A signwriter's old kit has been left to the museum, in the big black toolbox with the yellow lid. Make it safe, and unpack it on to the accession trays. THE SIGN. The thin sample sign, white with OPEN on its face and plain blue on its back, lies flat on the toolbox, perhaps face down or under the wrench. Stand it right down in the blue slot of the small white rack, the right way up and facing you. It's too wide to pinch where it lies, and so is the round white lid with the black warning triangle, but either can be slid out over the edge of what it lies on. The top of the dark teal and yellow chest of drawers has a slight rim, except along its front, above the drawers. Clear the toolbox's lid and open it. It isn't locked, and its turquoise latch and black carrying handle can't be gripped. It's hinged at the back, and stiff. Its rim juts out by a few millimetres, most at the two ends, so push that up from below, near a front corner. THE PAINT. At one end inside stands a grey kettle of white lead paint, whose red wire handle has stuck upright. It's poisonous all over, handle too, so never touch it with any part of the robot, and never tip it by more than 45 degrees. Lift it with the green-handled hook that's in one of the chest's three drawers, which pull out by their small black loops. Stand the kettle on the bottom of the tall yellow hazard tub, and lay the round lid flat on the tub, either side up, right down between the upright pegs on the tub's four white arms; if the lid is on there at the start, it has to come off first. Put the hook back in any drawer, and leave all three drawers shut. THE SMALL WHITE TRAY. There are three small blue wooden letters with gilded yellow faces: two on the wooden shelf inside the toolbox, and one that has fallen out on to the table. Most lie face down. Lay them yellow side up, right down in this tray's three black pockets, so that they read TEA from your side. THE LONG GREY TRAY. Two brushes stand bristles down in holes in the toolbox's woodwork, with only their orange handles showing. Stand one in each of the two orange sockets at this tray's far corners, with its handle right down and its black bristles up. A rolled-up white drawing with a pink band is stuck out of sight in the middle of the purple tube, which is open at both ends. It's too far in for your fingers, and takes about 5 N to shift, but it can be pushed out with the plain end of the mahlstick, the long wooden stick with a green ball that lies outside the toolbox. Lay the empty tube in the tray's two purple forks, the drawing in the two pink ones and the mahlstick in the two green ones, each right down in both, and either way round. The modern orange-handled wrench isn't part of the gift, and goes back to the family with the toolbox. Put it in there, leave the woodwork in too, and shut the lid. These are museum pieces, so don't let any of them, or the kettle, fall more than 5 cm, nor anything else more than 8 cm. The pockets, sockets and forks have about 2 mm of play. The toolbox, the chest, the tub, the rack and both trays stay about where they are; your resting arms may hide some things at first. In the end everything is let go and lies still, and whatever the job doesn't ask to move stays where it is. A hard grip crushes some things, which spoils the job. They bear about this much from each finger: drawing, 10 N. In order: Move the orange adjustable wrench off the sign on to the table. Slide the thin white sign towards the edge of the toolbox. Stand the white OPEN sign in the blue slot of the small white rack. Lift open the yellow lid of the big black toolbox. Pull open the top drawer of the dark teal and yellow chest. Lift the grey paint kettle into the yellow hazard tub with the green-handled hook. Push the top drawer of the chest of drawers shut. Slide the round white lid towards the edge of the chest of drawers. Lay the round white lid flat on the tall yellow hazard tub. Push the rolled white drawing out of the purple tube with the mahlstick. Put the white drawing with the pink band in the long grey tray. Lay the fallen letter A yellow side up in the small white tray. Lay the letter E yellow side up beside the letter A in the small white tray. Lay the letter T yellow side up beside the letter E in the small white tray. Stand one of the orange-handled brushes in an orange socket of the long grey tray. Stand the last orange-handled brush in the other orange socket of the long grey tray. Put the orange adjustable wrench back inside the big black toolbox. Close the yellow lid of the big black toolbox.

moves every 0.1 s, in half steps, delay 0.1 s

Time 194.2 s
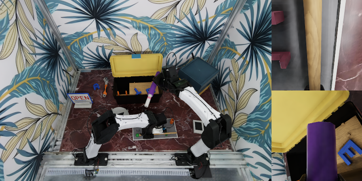C556 R526681391464566566568567470034 L511739321497600500506500400009

L505510503
L504506501
L504506501
L502506502
L502506502
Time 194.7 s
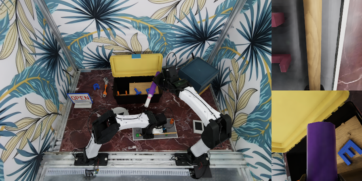C556 R526681391464566566568567470034 L512739321498600500506500400009

L500506500
hold
hold
hold
hold
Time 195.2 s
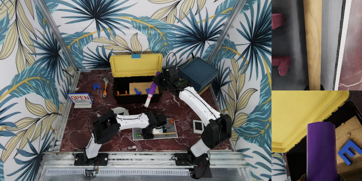C556 R526681391464566566568567470034 L512740321498600500506500400009

hold
L500500500500500500514
L500500500500500500511
L500500500500500500509
hold
L491476496499500504500
L480452492496500509500
L487418496498496502500
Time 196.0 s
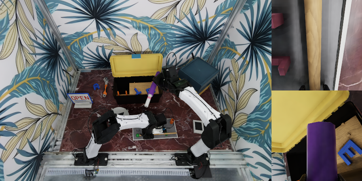C556 R526681391464566566568567470034 L511739321496600499506500400019

L501388504500492492500
L505352513503478473500
L502322520504464456500
L496308523497448442518
L495308527491438434518
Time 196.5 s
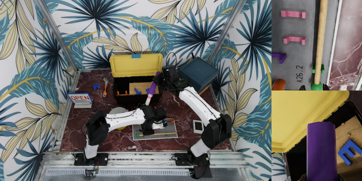C556 R526681391464566566568567470034 L512720324508600502517501402023

L497326527484434432510
L503340524481434432500
L504358530477432435500
L506364542475428436500
L503374556476424440500
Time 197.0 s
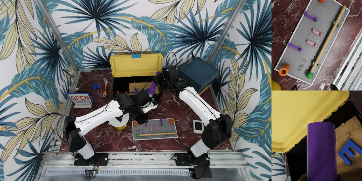C556 R526681391464566566568567470034 L508691332543590507559478422037

L501378567475420444500
L498388572476420450500
L495394576477422456500
L495408566484436462500
L497420556489452467500
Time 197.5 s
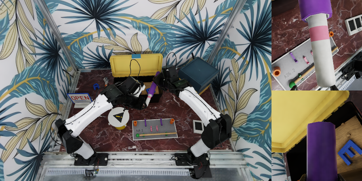C556 R526681391464566566568567470034 L506677345555581519580455461037

L503446534496472478500
L508462521499486484500
L510470510504494487500
L510472508506498489500
L510470508506500491500
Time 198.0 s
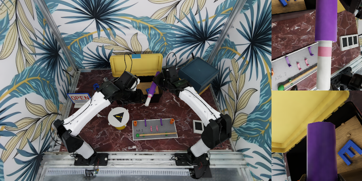C556 R526681391464566566568567470034 L505673350557578524582447478037

L507472507508500490500
L507474507506500491500
L505480503505502493500
L502484502503502495500
L500486500
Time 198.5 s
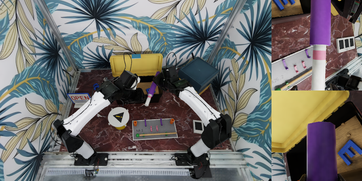C556 R526681391464566566568567470034 L506670351559576526580445477037

L500492498
hold
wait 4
L512508508504502499500
L526516517506504499500
L535528522506504499500
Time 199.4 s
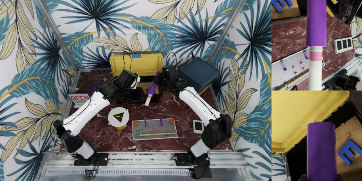C556 R526681391464566566568567470034 L507668352562574528579444475037

L537542523
L531550520
L528552517497502507500
L527546511497502507500
L524544509497502507500
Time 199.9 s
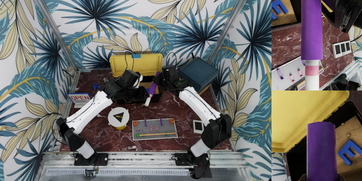C556 R526681391464566566568567470034 L511671355563572529577443473037

L520542506497502507500
L518544507495500507500
L517546505495500507500
L520548506495500507500
L520552506495500507500
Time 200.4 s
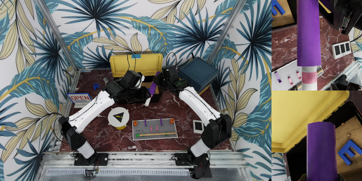C556 R526681391464566566568567470034 L513673356564572528577443472037

L517546505495500507500
L513540504495500507500
L511534504495498507500
L509534502495498507500
L509534502495498507500
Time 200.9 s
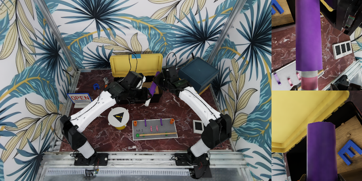C556 R526681391464566566568567470034 L514675356564572528577443472037

L507532503495498507500
L505530503495498507500
L502522502497498505500
L500510500
hold
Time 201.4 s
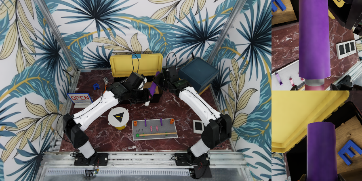C556 R526681391464566566568567470034 L515679357561575527579445473037

hold
L500496500
L500496500
L500496500
L500496500
hold
L500496500
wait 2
L500496500500500500483
L500496500500500500483
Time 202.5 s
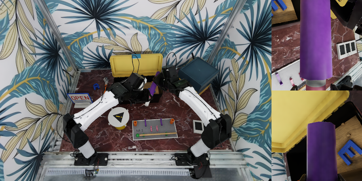C556 R526681391464566566568567470034 L515679357561575527579445474030

L500496500500500500490
hold
hold
hold
hold
hold
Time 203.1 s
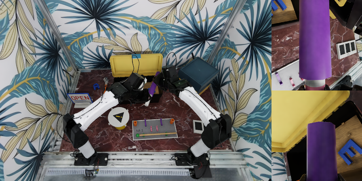C556 R526681391463565566567568470034 L515679356561575527579445474021

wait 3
R504502511
R509502523
R511502533
R514504538
R518506539 L502502498
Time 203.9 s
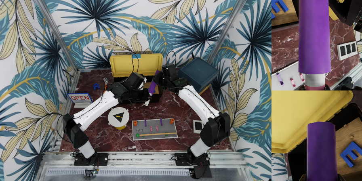C556 R526681395463565566567568471034 L515679357560575528580446474021

R518506537 L501502496
R515504534 L502502498
R512504530
R509504525
R507506513
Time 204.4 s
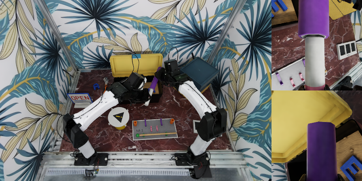C556 R529681402464565567567568470034 L515679357561575527579445474021

R506506509
R506506511
R509504515
R509506516
R509508513
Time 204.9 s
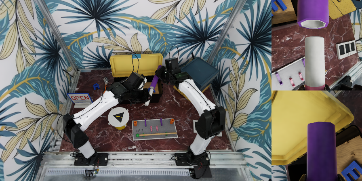C556 R530681405464565567567568471034 L515679357561575527579445474021

R505508507
R503508504
R502506500
R502506500
R504506499
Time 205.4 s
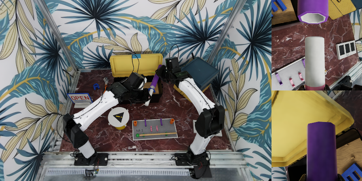C556 R531681406463565567567568471034 L515678357561574527579445474021

R504506499
R502506500
R502504500
hold
hold
hold
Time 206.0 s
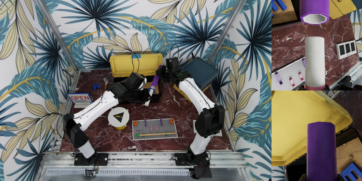C556 R531682405463566566568567471034 L515679357561575527579445474021

hold
L502518481514518507500
L503536463527538515500
L508562439537560523500
L514558426547574523500
L521554433553582518500
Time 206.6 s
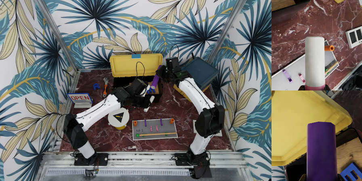C556 R531682405463566566568567471034 L516692348557580519576458450021

L526556444556584515500
L530564457556586513500
L533572461556588513500
L538584464550590515500
L540604464543590520500
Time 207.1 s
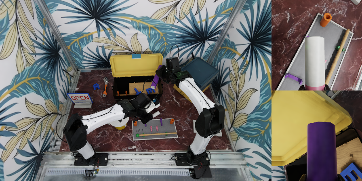C556 R531682405463566566568567471034 L520709336555583511540486409021

L538602476532572516500
L536592487522554510500
L521574494513532506500
L509566492505518503500
L502542491502510502500
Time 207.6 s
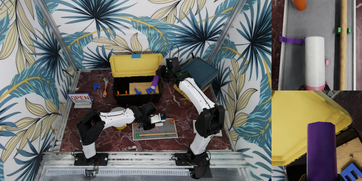C556 R531682405463566566568567471034 L524728333548587505510500401021

L505520493
L507502496
L507496496
L505498493
L503500493
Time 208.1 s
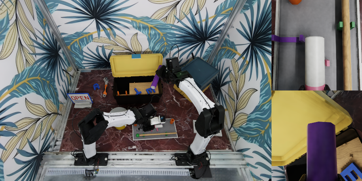C556 R531682405463566566568567471034 L524732333548588504507501400021

L501500494
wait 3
L504502497
L506506499
L508508498
L510508500
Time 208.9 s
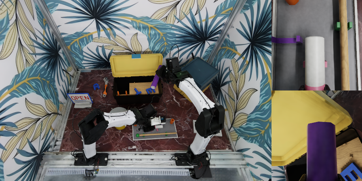C556 R531682405463566566568567471034 L524733332547588503506500400021

L515506503
L518502507501498494500
L518504509501498494500
L516506509503498493500
L511510506
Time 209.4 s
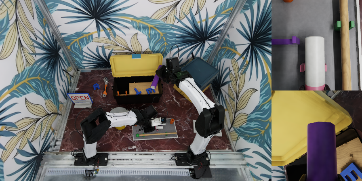C556 R531682405463566566568567471034 L525736332548588503506501400021

L507514503
L502518500498498500500
L500522498
L500518500
L500510500
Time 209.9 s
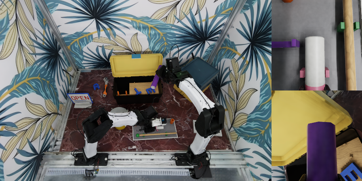C556 R531682405463566566568567471034 L526738332548588503506501400021

L500506500
L500504500
L500504500
L498504500
L498504500
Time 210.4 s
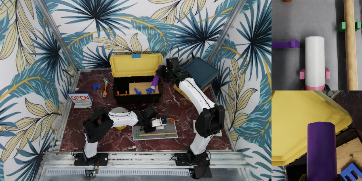C556 R531682405463566566568567471034 L526738333548587504506501400021

L498504500
hold
hold
hold
hold
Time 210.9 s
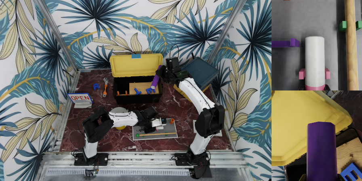C556 R531682405463566566568567471034 L526739332548588504507500400021

L500500500500500500509
L500500500500500500509
L500500500500500500506
hold
L491492498500502502500
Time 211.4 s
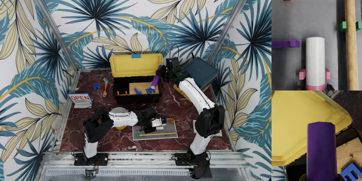C556 R531682405463566566568567471034 L526739332548587504507500400029

L485486495499502504500
L474472491497502505500
L465456487495502507500
R490510480504476489490 L447430498493494505500
R479518457506452478490 L433410511493486504500
R468528429509430466490 L409400545490470502500
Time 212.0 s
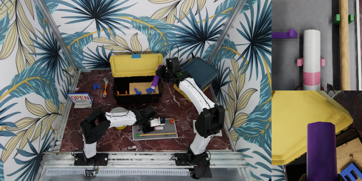C556 R531682405462566565570566474034 L522734332546589502508498400029

R464536401512418459490 L392400570490458502500
R458532380518410458490 L376406586491446504500
R454528370524404458490 L373408588491442504500
R449528365529400460490 L371410581493438504537
R451536365531400459490 L368412577495436503537
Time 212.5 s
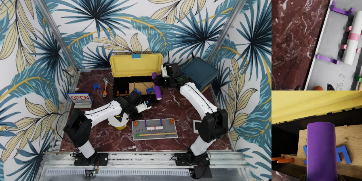C556 R525688390451571551586548517034 L500719349544589512539493408038

R460546369533400461490 L361416572497432505519
R465554372535400462490 L353420572500428508500
R474562379536400464490 L347426573502424508500
R479568382537400468490 L343430574504420507500
R484578389535398471490 L345444580504416507500
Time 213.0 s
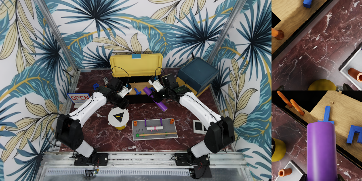C556 R518698367443576532565517574034 L470706368531590530580492441065

R487584393533396473490 L346454588504416507500
R488596396529398474490 L357478600500418508500
R492606396526398475490 L364506608495422507500
R488604411517416480490 L375536610489428508500
R488602427509434486490 L381550609489432508500
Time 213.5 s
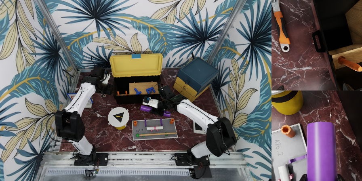C556 R517715351445582513514494599034 L443705390511592539599493488065

R493600442500458490490 L385556608493438507500
R502598449492474491490 L386562606494442509500
R504568460491484496490 L390570595494448511500
R502540469491490498490 L393574588494452511500
R499520474492492500490 L411562567496462511500
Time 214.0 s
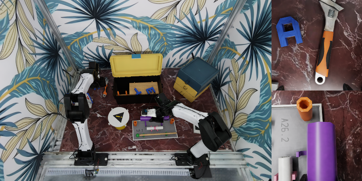C556 R517729346448585506498492600034 L423723411495595532597497524065

R500516471492494500490 L425546556498470511500
R502518469489494498490 L451514532500482508500
R504520467489494498490 L471494518502490508500
R504518469489494498490 L482484502502494508500
R503514475489496498490 L485484497500494508500
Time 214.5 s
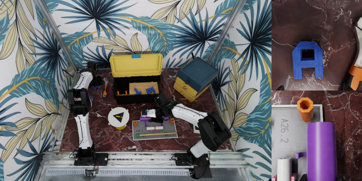C556 R516729345447585505497492600034 L416731418491595530594498534065

R503506485494498499490 L485484497500496508500
R502504489 L487484496499496506500
R503504493 L489486496499498506500
R503502495 L491488498
L493492497
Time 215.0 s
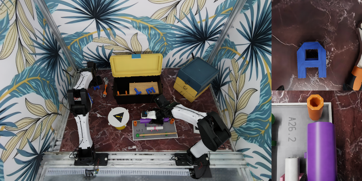C556 R517731343448585501496496600034 L414730418488595530593501536065

L498492498
L498494500
L500494502
L500494502
L500494502
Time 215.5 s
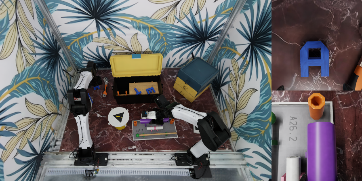C556 R517731342448585501496496600034 L414730418487595529593502536065

L500496502
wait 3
R495500505502498508490
R489500508503496516490
R490504510503496518490
R493506514505496515490
R495512515504498511490
R494516513504498507490
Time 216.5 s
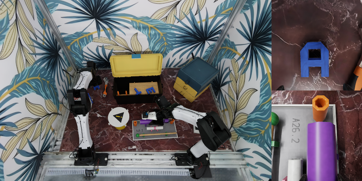C556 R516732342443582500494496600034 L414729418487595529593502536065

R494518511503500505490
R496518509
R498516509503500504490
R498518509
R499520506
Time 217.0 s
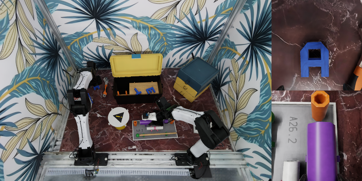C556 R516735342442581500493494600034 L414729418487595529593502536065

R501516504
R501510504
R502506502
R502506502
R502506502
R502508502
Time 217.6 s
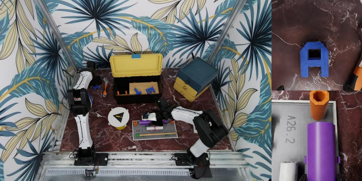C556 R516736342441581500493495600034 L414729418487595529593502536065

R502508502
R502508502
R502508502
R502508502
R502508502
R502508502
R502508502
R500506502500500498514
R500506500500500498505
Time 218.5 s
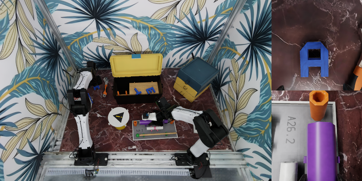C556 R516736342441580500493495600035 L414729418487595529593501536065

R500502500
R501496496
R507486495
R513478493498498498500
R517470493
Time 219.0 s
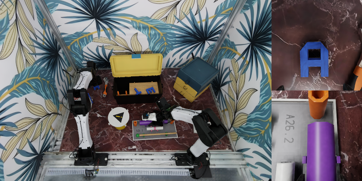C556 R516738342441581500493496600039 L414729418487595529593501536065

R519462492
R516454491
R516450491498498500500
R518440498500498502500
R518428507505500503500
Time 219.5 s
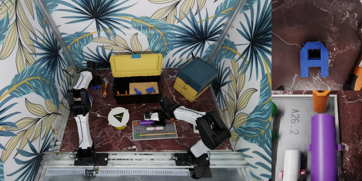C556 R520734342442581499494497600039 L414729418487595529593501536065

R511438506
R505452503
R500468500
R498474500
R497474505
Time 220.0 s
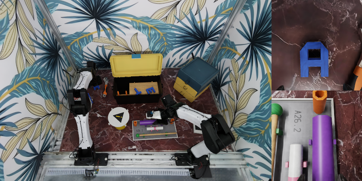C556 R522730342441581499494497600039 L414729418487595529593501536065

R497474505
R497474507
R497482505
R498492502
hold
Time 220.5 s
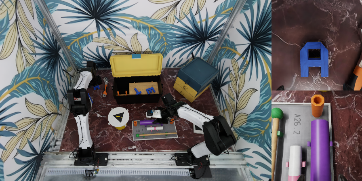C556 R522726342440580501494495600039 L414729418487595529593501536065

hold
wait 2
L497516507502498500500
L493532514
L493534514
L493546514
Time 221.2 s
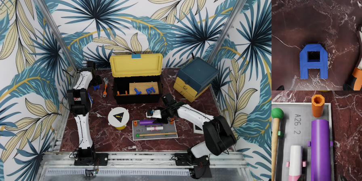C556 R522726342441580500494495600039 L413729419487594531593501536065

L492558512
L495560507
L495570505494498499500
L497572505492498500500
L496574503491498498500
